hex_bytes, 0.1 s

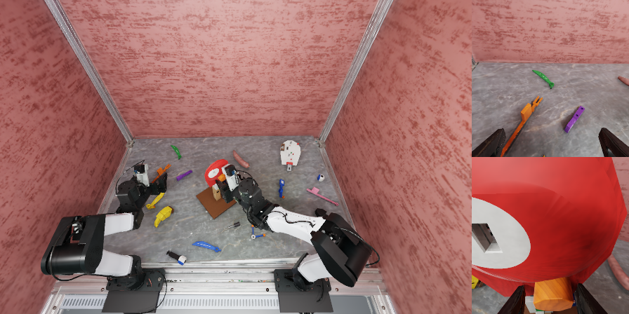R -50 679 445, -62 23 75, 77 1 64, 45. L -356 747 510, 14 24 96, 99 -9 -12, 90. Camera 889, 0 77 64, 100 0 0

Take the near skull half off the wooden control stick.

800800800800800800826800800800800800800000
